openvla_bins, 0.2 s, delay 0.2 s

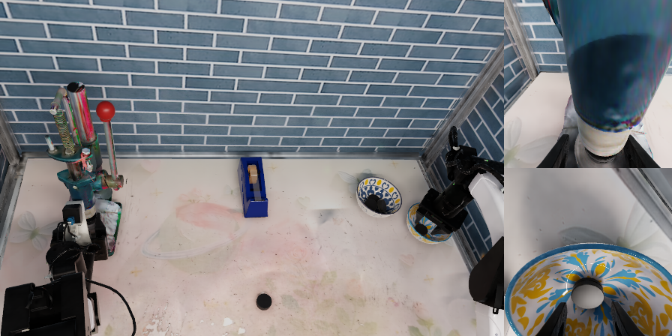R 449 146 1065, -14 57 81, 76 58 -28, 44. L -365 114 906, -19 -65 74, 98 -4 22, 54. Camera 888, 14 -62 -77

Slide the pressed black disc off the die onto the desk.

127 130 130 128 128 128 114 128 128 128 128 128 128 144
